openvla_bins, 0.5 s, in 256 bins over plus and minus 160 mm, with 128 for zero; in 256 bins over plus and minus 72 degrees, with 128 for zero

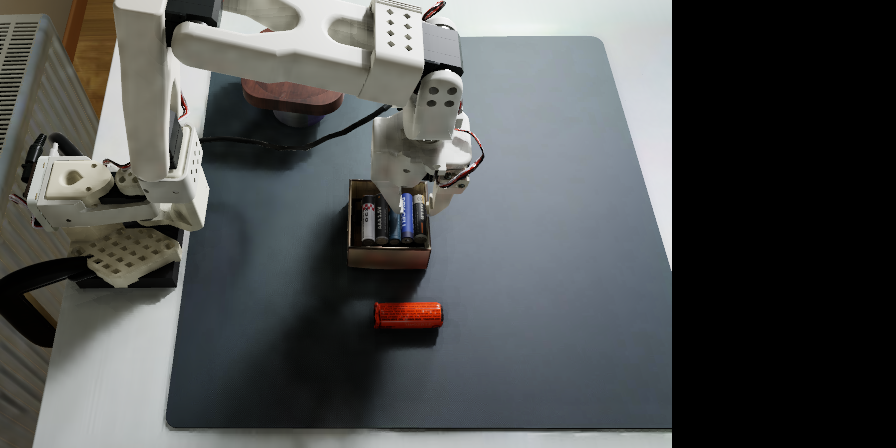R 68 -14 507, 1 50 87, -100 -2 3, 17. Camera 476, 0 -52 -85

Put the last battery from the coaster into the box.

133 130 131 128 128 128 0
